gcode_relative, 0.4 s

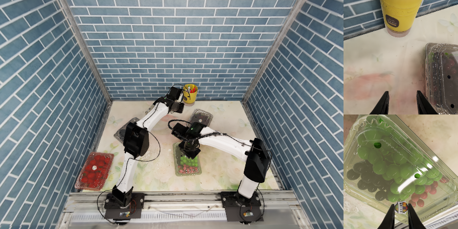R 201 -29 123, 1 4 -100, -71 -70 -4, 17. L 516 4 166, 56 -34 -75, -40 -91 10, 36. Camera -123 68 874, 63 -2 -77, -1 -100 1

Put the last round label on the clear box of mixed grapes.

T1 G91 G1 X-0.2 Y-0.5 Z-0.2 A0.0 B0.1 C-0.1 S12.2
T2 G91 G1 X0.1 Y0.5 Z-0.1 A0.0 B0.0 C0.0 S37.2
